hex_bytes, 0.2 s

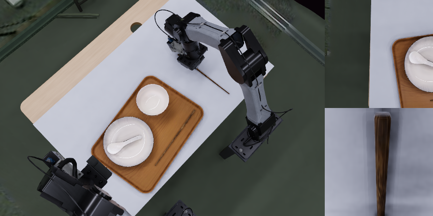R 121 1160 471, 19 97 -16, 64 0 77, 4. L -214 860 39, -33 89 31, 69 -1 73, 92. Camera 1175, 0 97 26, 100 0 0

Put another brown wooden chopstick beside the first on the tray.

79678E6D882C83F8ADFFF800800800800800800000
